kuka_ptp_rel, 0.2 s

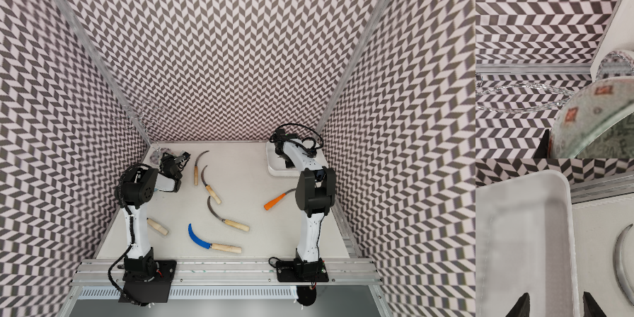R joints 7 122 109 -68 42 99, 454 -365 153, 18 -65 -73, -97 1 -24, 42. L joints -4 131 61 70 -38 90, 547 376 110, 82 57 -1, -1 0 -100, 9. Camera -42 -58 798, 63 1 -78, 0 -100 -1

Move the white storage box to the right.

R: GRIP(43.0)
L: PTP_REL {A1 -0.04, A2 0.54, A3 0.04, A4 0.35, A5 -0.01, A6 -0.07}
L: GRIP(0.0)
